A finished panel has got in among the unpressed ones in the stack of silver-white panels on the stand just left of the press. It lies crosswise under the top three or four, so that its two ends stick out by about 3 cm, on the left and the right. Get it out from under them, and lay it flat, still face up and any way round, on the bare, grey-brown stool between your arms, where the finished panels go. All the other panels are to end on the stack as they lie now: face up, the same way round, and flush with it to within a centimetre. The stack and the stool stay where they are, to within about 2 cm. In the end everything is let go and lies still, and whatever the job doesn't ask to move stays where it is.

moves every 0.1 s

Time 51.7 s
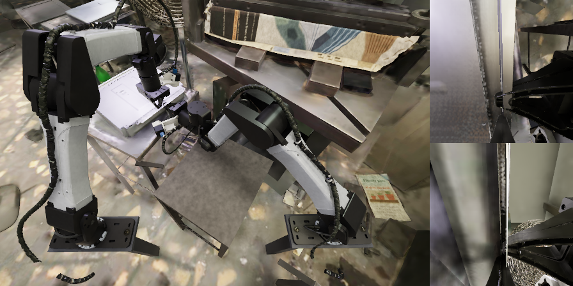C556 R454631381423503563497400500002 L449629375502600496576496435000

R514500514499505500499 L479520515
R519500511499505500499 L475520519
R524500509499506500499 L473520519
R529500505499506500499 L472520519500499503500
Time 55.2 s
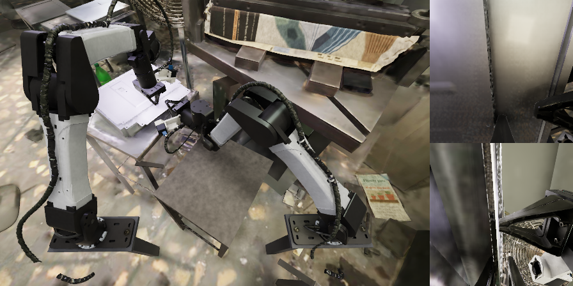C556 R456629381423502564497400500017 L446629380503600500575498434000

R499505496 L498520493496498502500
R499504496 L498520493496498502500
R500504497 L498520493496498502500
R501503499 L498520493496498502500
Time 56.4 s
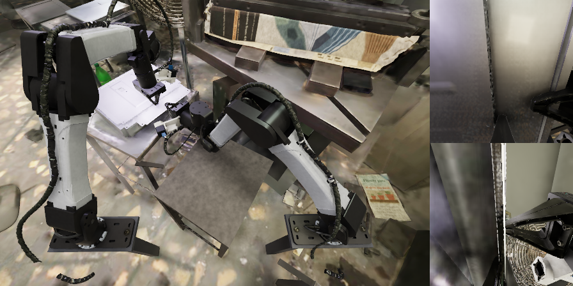C556 R456631380423503564496400501004 L446629380503600500575498434000

R499501498501499500494 L497520493496498502500
R497500496 L497520492496498502500
R495500493501498500500 L496520493496498502500
R493500490501497500500 L494520493496498502500
R493500487501496500499 L492520494496498502500
R493500483501495501499 L491520495496498502500
R496500481501495500499 L489520496496498502500
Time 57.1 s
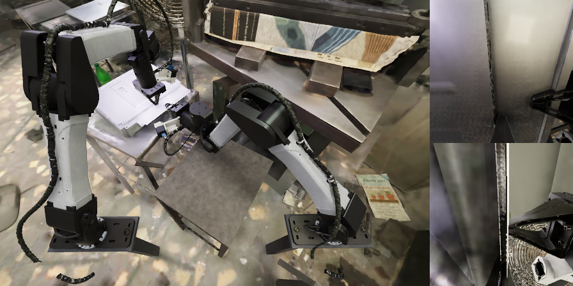C556 R456631380423503564497400500002 L446629380503600500575497434000

R499500480501495500499 L487520497496498502500
R501500479500495500499 L485520498497498502500
R502500479500495500499 L484520499497498503500
R504500478500495499499 L483520500498498504500
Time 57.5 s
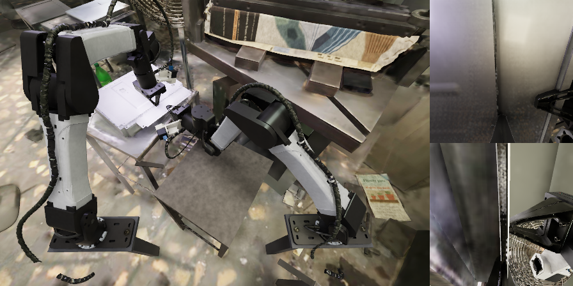C556 R457631377424502565497400500002 L447629379506600498575494434000

R505500479499494499499 L481520503499498505500
R505500480499494499499 L480520505499497505500
R500500500500500500499 L500500500500500500500
R500500500 L500500500500500500500
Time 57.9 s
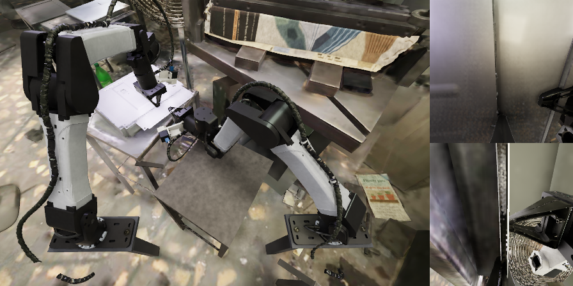C556 R459631375424502565497400500002 L448629377508600495574491434000

L498501501
L498501501
L499492501
L500483500
L492479507503499499500
L484479512505499498500
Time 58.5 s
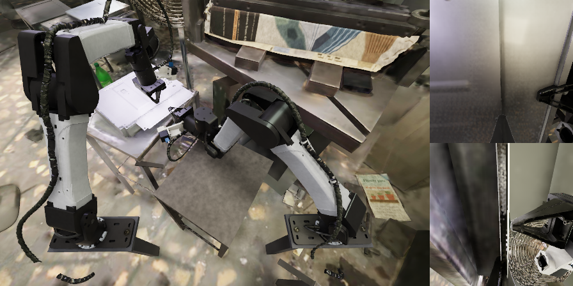C556 R459631375424502565497400500002 L447625380508600498574493433000

L472486517506499496500
L464490522508499494500
L463493526510499492500
L467495530512500491500
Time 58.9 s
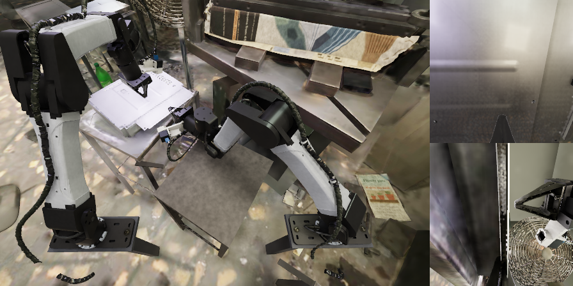C556 R459631375424502565497400500002 L435623385512599504576493436000

L471496533514501490500
L472497535514502490500
L482497528511502491500
L480498529512502491500
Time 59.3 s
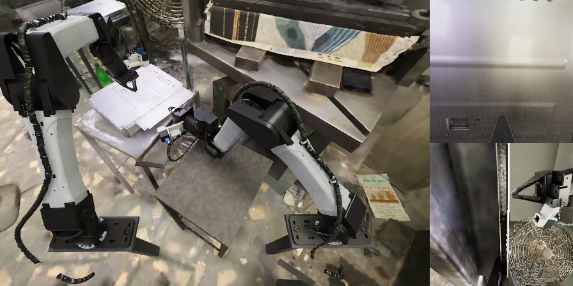C556 R459631375424502565497400500002 L424623393518597514577495436000

L479497529513502491500
L474497533514502490500
L478497528512501492500
L478498528512501492500
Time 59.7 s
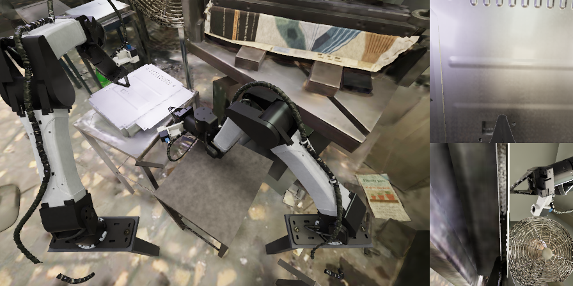C556 R459631375424502565497400500002 L415624400524594523577496436000

R499499500499500500499 L479500528513502491500
L476500532514502490500
L473505532514501490500
L472508531514501491500
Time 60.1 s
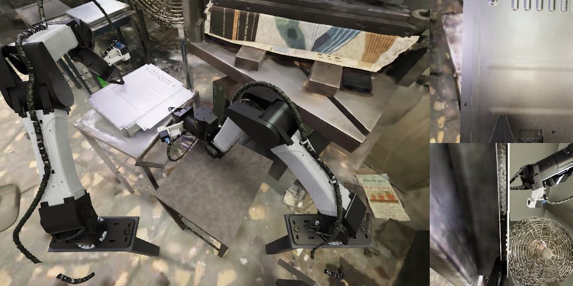C556 R459631375424502565497400500002 L406627408531590532577496436000

R498493499498499499499 L484510521511501493500
R497486498497499498499 L496512513508502495500
R497473498496500495499 L503517505504502497500
R497462499494500494499 L505521500502502498500
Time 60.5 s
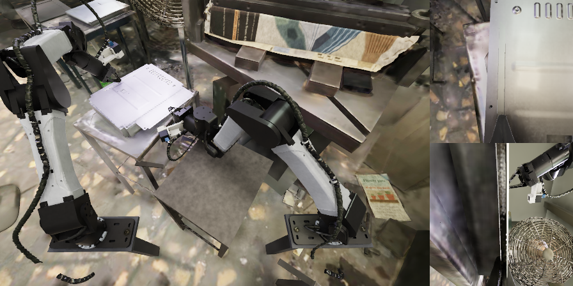C556 R459631375424506565494400502002 L403628412535585540577499436000

R497460499495500494499 L503522496
R496453499496499495498 L503523494
R496454499496499495498 L503525493497500499500
R496456499496499496498 L503525492495500499500
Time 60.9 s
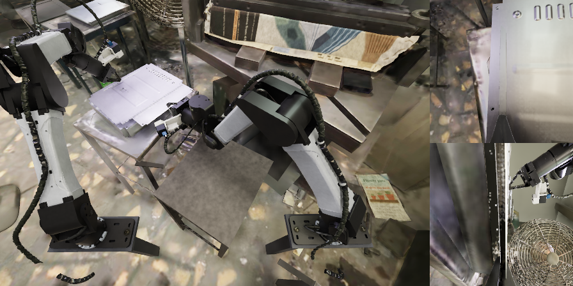C556 R459625375425516564487401509002 L402627413536583543576501436000

R499458497497499497498 L503525491494500500500
R501461496498500498498 L503525490494500500500
R502464495 L503526490493500500500
R504468494 L503525489493500500500
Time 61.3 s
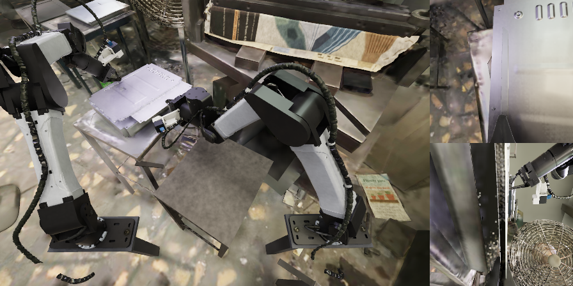C556 R459621375426521564483402512002 L403627413536582544576501435000

R506471493 L503525489493500500500
R508473491 L503526489493500500500
R509473490 L503526489493500500500
R509473491 L502525489493500500500
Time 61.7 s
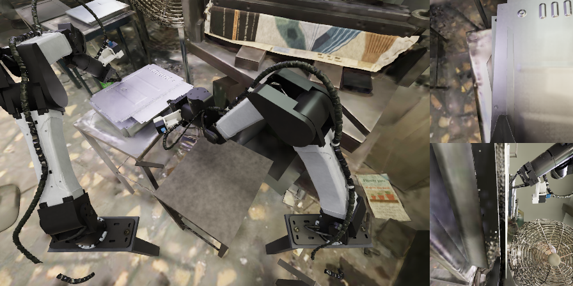C556 R461621374426521564483402513002 L403628413536582544576501435000

R507474492 L502525489493500500500
R504474494 L502524489493499500500
R503474495 L502524490493499500500
R502474496 L502524489493499500500
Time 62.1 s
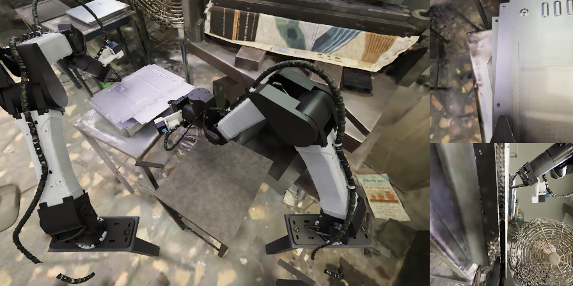C556 R461621373426521564483402513002 L403628414536582545576502435000

R502474496 L502523488492499500500
R502474496 L502522488492499500500
R502474496 L503522488492499500500
R502474496 L502522488492499500500
R503479496503499503498 L502514491492499500500
R503483497504499505498 L502506494492499500500
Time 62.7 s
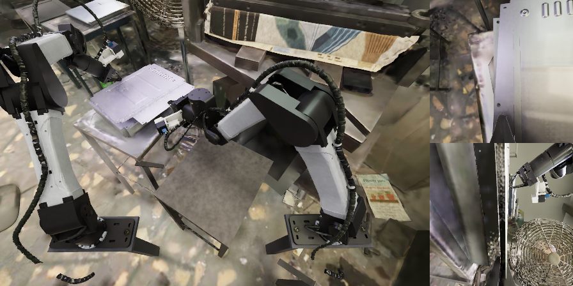C556 R462621373426521564483402512002 L403628414536582545576502435000

R503489498505499507498 L502495491492499500500
R501493499507499508498 L502484488493499500500
R501495499507499509498 L515479482492499501500
R501494499507499508498 L527475480493500503500
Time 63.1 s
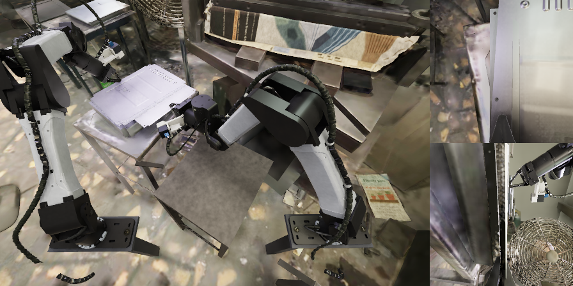C556 R462624372425516565487401509002 L403628412534585540576500436000

R501492499506499507498 L535472479493500504500
R501491498505499506498 L545471476493500504500
R502491498504499506498 L547471478494499504500
R503492497504499505498 L545471479495498505500
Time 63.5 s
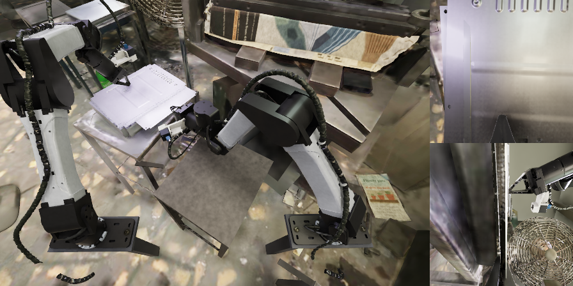C556 R462627372425512565489401507002 L416627404530591528575496434000

R502490497504499505498 L530472487498498503500
R502491497504499505498 L528472488500497503500
R502492498503499504498 L530472488500496504500
R502493498503499504498 L536471484499496505500
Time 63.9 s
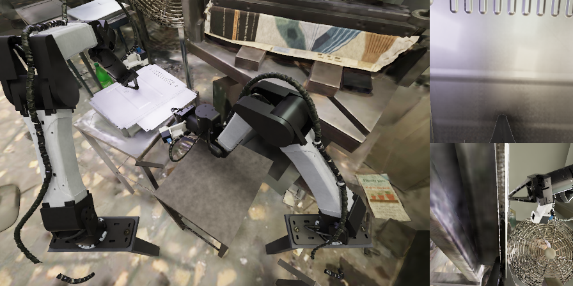C556 R463629372425510565491401505002 L426627399524595521575495434000

R502491498503499504498 L531471491501498503500
R502492498503499504498 L533471490501498503500
R501493498503499504498 L532472488500497503500
R501495498503499504498 L535472485500496504500
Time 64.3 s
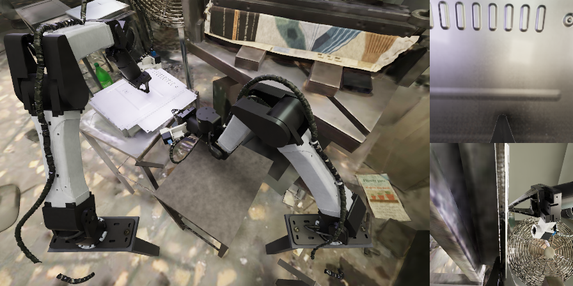C556 R463630372425508565493400504002 L436627394519597514574495433000

R501493499502499503498 L527471489502496502500
R500493499502499503498 L531471488501497502500
R500494500502499503498 L532471488501496503500
R500496500502499503498 L535472487500496503500
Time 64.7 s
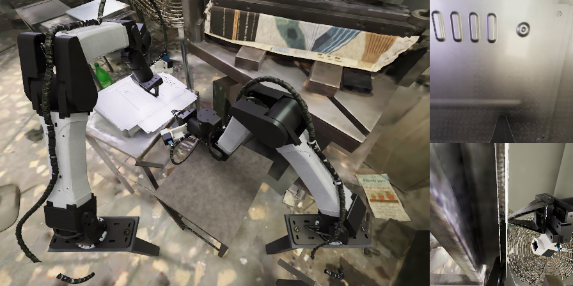C556 R463631372425506565494400503002 L446627389513599509575496433000

R499497500502499503498 L541474487500496503500
R499498500502499503498 L544476486500497503500
R499499501 L534479491501496502500
L526487494500495502500
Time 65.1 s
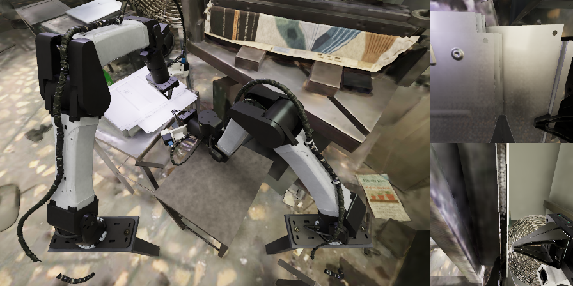C556 R463631372424503565496400500002 L460625383508600505573497432000

L520496496500495502500
L513503499500495501500
L506507502502495499500
L505505504503496498500
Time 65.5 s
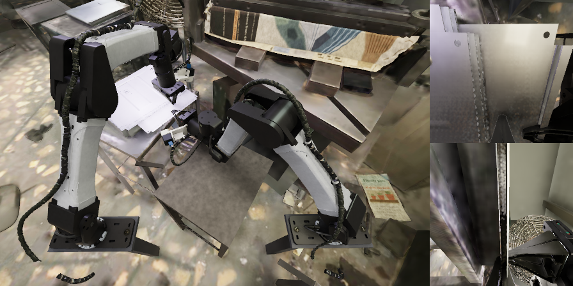C556 R463631372424503565497400500002 L462628381505600502575498434000

L504504504504497498500
L503507506504497498500
L502511507503498497500
L497516510502498498500
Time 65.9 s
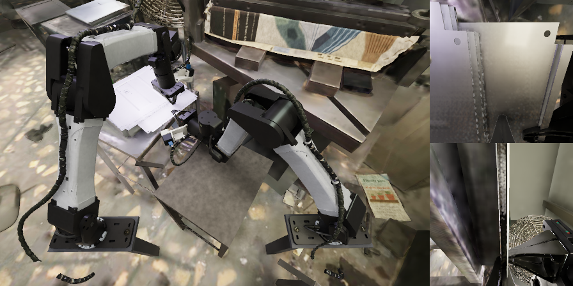C556 R463631372424503565497400500002 L462629381505600503575498434000

R498499500 L492520512502498498500
L487521515502498498500
R498499500 L481522519502498498500
L476521522
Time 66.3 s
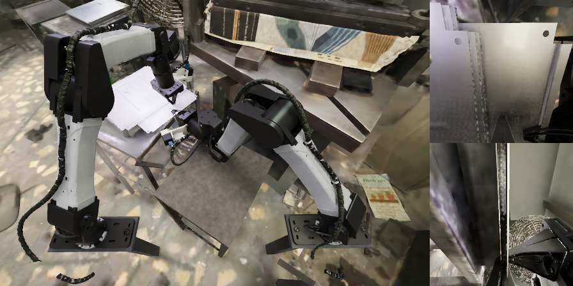C556 R463631372424503565497400500002 L462629381509600503575495434000

L470521526
L467521528502498502500
R500500500 L500500500500500500500
L500500500
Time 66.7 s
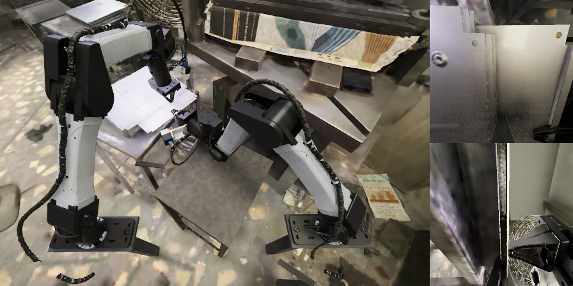C556 R463631372424503565497400500002 L460629383510599503574494434000

L502500496
hold
hold
R500500499 L499505499501497501500
R501500499 L498511500502496503500
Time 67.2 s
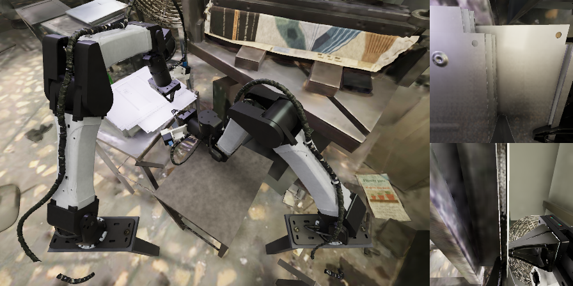C556 R463631372424503565497400500002 L460629383510599504575495433000

R501500498 L492514503502496503500
R502500498 L487517506501496502500
R502500498 L483518508499496502500
R502500498 L480519509499497502500
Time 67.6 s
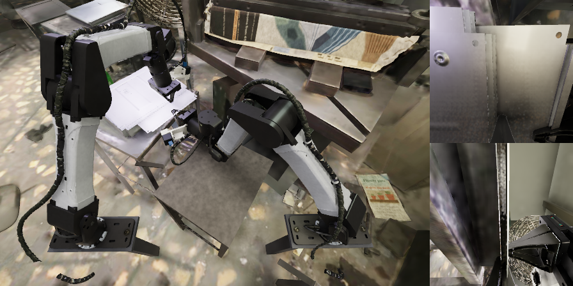C556 R463631372424503565497400500002 L460629383509599505575497434000

R502500497 L477519511499497502500
R502500497 L474519513499497502500
R502500498 L472519515499497503500
R502500498 L469519516500496504500
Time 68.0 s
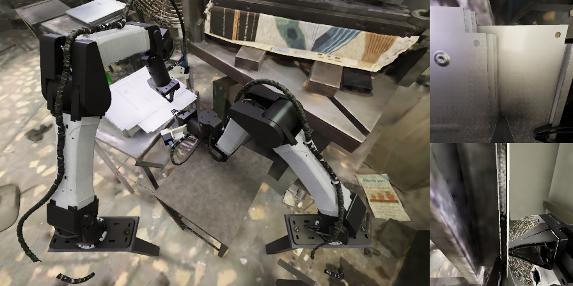C556 R463631372424503565497400500002 L459629384513599503574492433000

R501500497 L466519518501496505500
R501500497 L463519520502496506500
R501500497 L461519522502496507500
R502500498 L459519523502495508500
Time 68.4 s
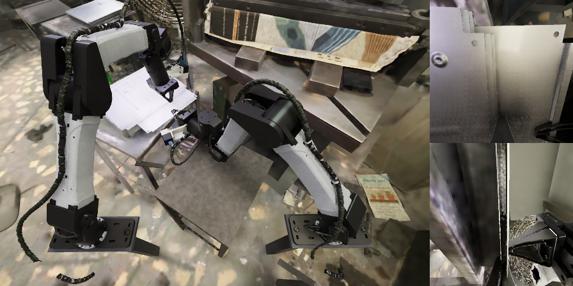C556 R463631372424503565497400500002 L459628384516599501573489432000

R502500498 L460519523503495509500
R502500498 L461519521504495509500
R502500498 L474517512504495510500
R502500498 L484516505504495510500
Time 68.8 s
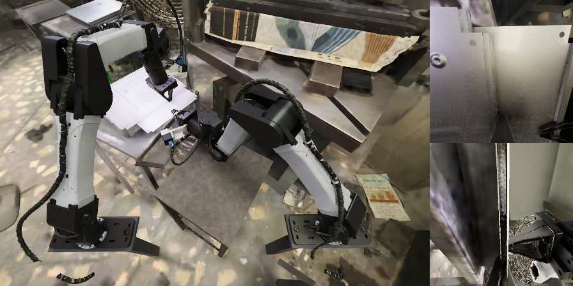C556 R463631372424503565497400500002 L458628385517599501573488432000

R501500497 L485515505504494510500
R501500497 L487507504503494510500
R502500498 L488500502501495509500
R502500498 L490495501501495507500
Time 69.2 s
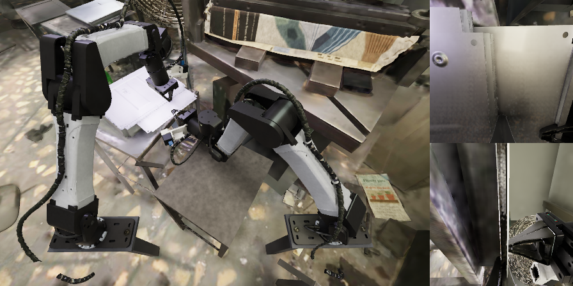C556 R463631372424503565497400500002 L458629385513599504574493433000

R502500498 L491491501501495506500
R501500497 L492488501501496505500
R502500498 L494485501501496504500
R502500498 L496482503502497502500
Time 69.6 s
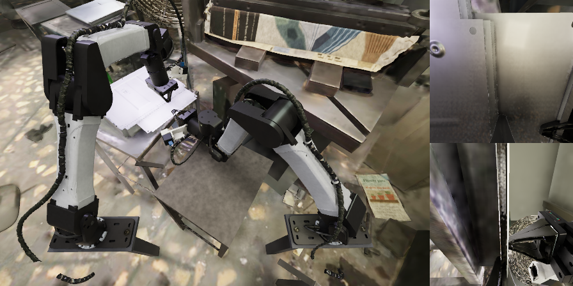C556 R463631372424503565497400500002 L457628383508600501575495434000

R502500498 L499479505504497501500
R502500498 L501478506504497500500
R501500499 L503477506505497499500
L503478506505497498500
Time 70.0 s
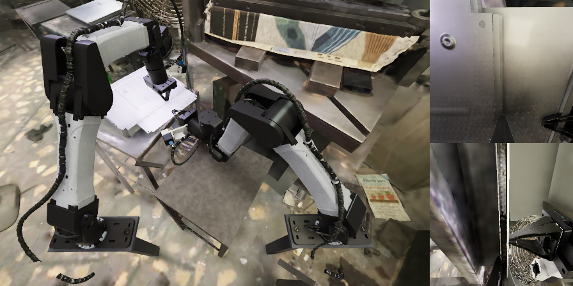C556 R463631372424502565497400500002 L456627383505600501576497435000

L503482506504498498500
L503482506504498498500
L504482507505498497500
L504484506505498497500
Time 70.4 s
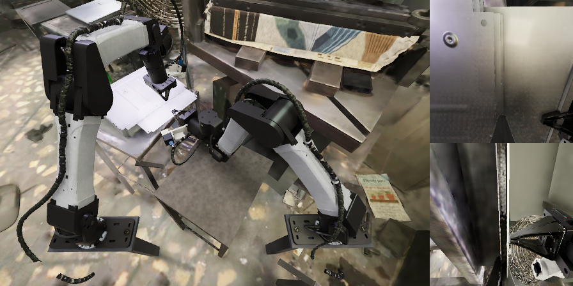C556 R463631372424502565497400500002 L455626383505600501576497435000

L504485506504498497500
L504485506504498497500
L504486506504499498500
L503490503503499498500
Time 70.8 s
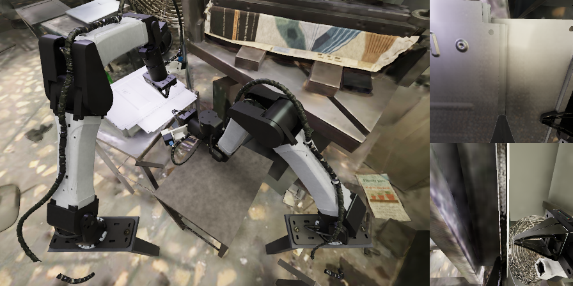C556 R463631372424502565497400500002 L456624385506600504577498436000

L502493500
L502494500
L501494499
L501494499
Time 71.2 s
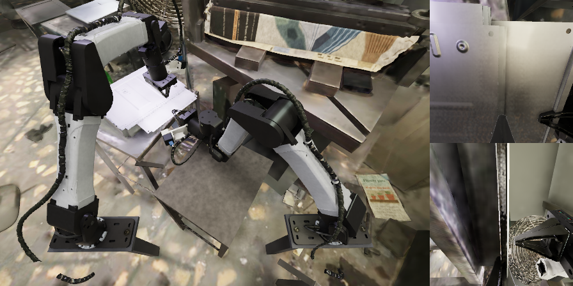C556 R463631372424502565497400500002 L456623385507600504577498436000

L500495499
L500498498
L500502498
L499504498
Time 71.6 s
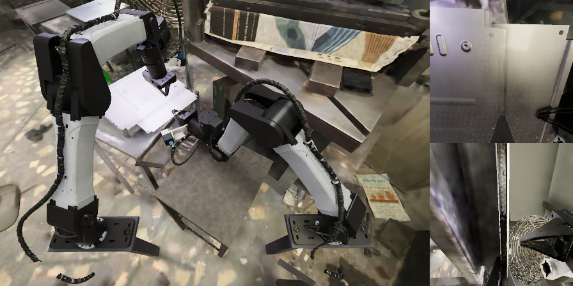C556 R463631372424502565497400500002 L456622385507600505577498436000

L500503499
L500503499
L500502500
L500502500
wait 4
L506507498
L511512495
L511517494
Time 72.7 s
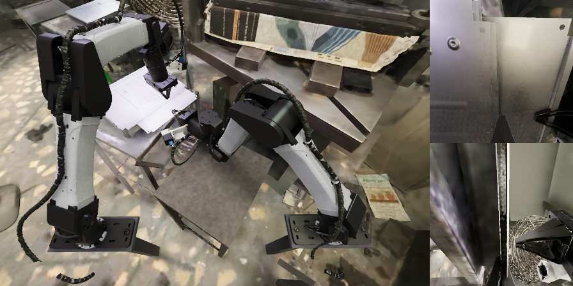C556 R463631372424502565497400500002 L458625382506600502577497436000

L510515499
L505510505503499499500
L502507508504499499500
L499508507504499499500
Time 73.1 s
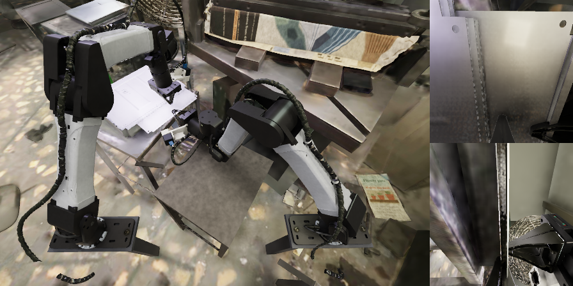C556 R463631372424502565497400500002 L459629381506600502576497435000

L497512507503499499500
L492516510
L488519512
L487520514
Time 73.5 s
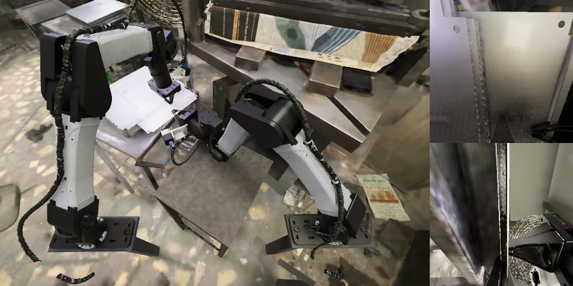C556 R463631372424502565497400500002 L459629381508600503576496435000

L484520516
L481520517
L480520516
L477520516
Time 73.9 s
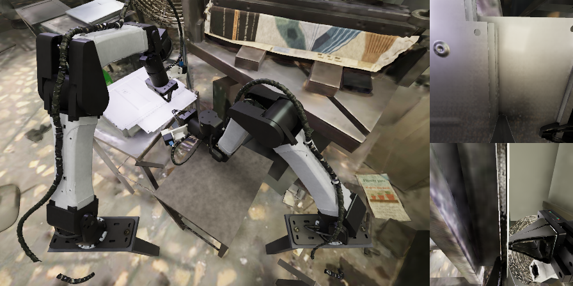C556 R463631372424502565497400500002 L457629384511599504576495436000

L474520518499500503500
L469520521500499504500
L465520524501499505500
L462520525502498506500
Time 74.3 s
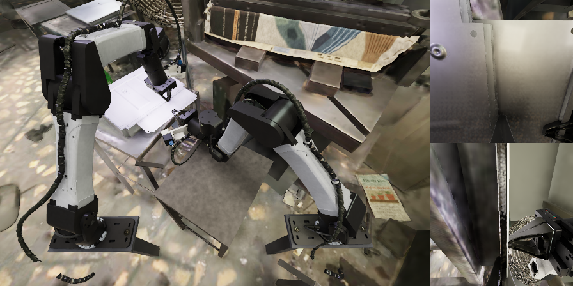C556 R463631372424502565497400500002 L456629385514599502575490434000

L460520525502498507500
L460520523502498508500
L460520521502498508500
L464521518501498509500
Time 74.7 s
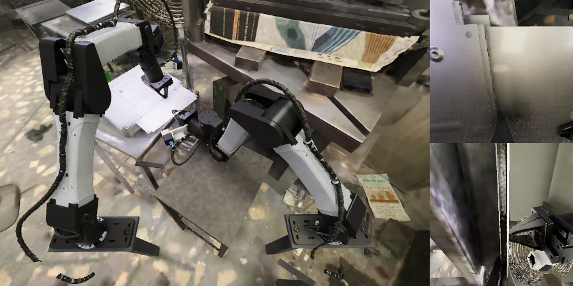C556 R463631372424502565497400500002 L453628389516599504575490434000

L466521515500498509500
L480520505500497509500
L494518495500497509500
L496518493501497509500
